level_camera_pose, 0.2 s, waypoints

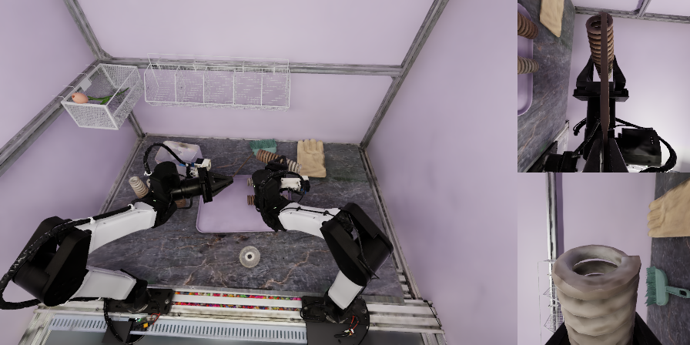R 91 604 515, 38 9 92, 2 99 -10, 47. L -88 583 423, 95 8 31, 5 -99 11, 5. Camera 824, 1 79 62, 100 -1 0
R523651379538509592502599490047 L478646356595508531505401511005

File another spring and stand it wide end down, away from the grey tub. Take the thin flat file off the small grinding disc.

R539656379551511585529591471001 L465646362588508548503401512000
